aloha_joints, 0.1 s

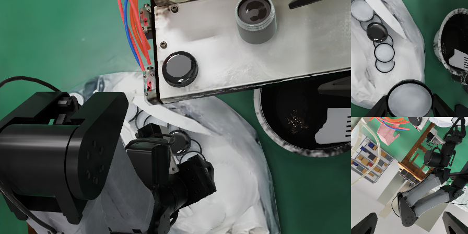R joints -4 62 55 -57 -63 76, 223 -90 554, 25 88 -40, -80 -5 -60, 90. L joints -19 125 14 49 10 -29, 225 124 183, 37 -31 -88, 4 -94 35, 59. Camera 18 -5 1013, 36 15 -92, -24 -94 -25
[-0.340, 2.176, 0.244, 0.849, 0.172, -0.510, 0.64, -0.066, 1.089, 0.958, -0.999, -1.102, 1.331, 0.98]

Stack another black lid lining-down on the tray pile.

[-0.299, 1.772, 0.199, 0.558, 0.416, -0.442, 0.56, -0.066, 1.089, 0.958, -0.999, -1.102, 1.331, 0.98]
